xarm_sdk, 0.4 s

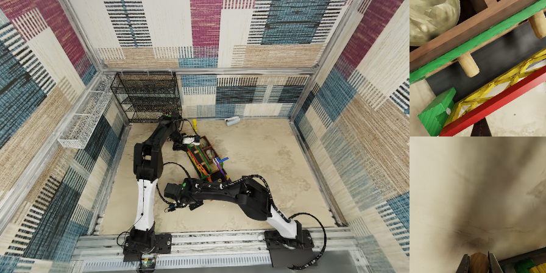R 194 102 27, 33 -11 -94, 87 41 26, 19. L 445 154 74, -5 -34 -94, -100 7 3, 0. Camera -111 61 889, 62 -2 -78, -3 -100 0
right.set_servo_cartesian([194.4, 101.8, 27.0, 164.7, 13.2, 111.7])
right.set_gripper_position(171)
left.set_servo_cartesian([445.3, 153.7, 73.8, 178.1, -20.0, -93.5])
left.set_gripper_position(0)

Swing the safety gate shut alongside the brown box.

right.set_servo_cartesian([194.4, 101.8, 27.1, 164.7, 13.2, 111.7])
right.set_gripper_position(143)
left.set_servo_cartesian([453.7, 141.4, 76.1, 179.9, -20.0, -94.6])
